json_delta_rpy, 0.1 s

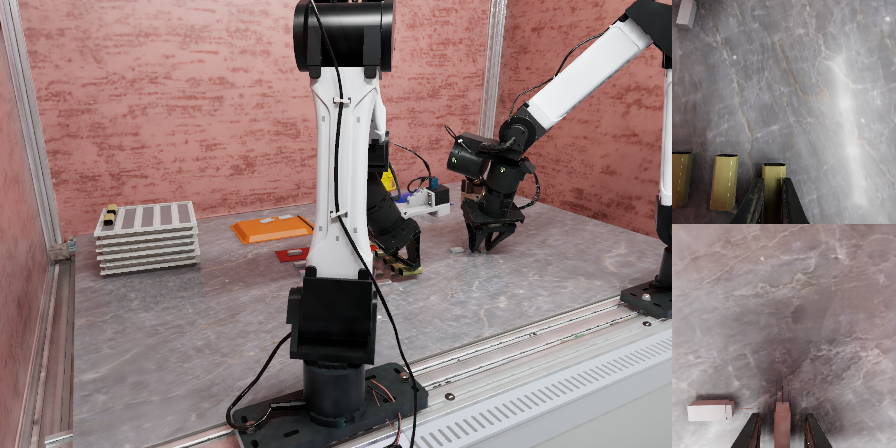R 292 -163 15, 33 -9 -94, -27 -96 0, 31. L 250 34 33, -5 -54 -84, -99 12 -2, 15. Camera -370 485 360, 85 -42 -32, -44 -90 0

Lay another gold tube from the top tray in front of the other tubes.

{"left": {"position": {"x": 2.6, "y": 0.1, "z": -1.5}, "rotation": {"roll": -0.1, "pitch": -0.2, "yaw": 0.3}, "grip": 0.10}}
